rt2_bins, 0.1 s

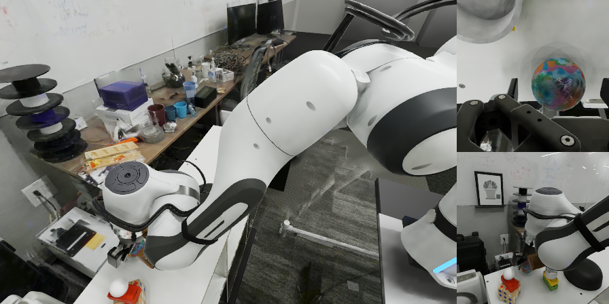R 725 310 39, 30 -1 -95, -1 100 -2, 88. Camera 356 477 633, 33 -70 -63, -90 -43 0

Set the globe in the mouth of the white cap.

0 128 128 126 128 128 128 1
